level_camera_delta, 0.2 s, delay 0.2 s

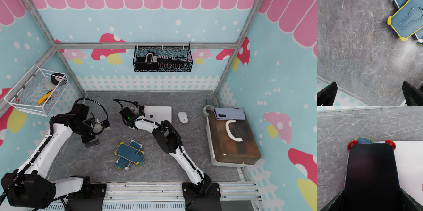R -150 854 595, 4 65 76, 100 0 -5, 79. L -350 719 361, 9 97 23, 42 17 -89, 100. Camera 896, 0 78 63, 100 -1 0

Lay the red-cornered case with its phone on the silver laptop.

R500509502500501500489 L500500500500500500501
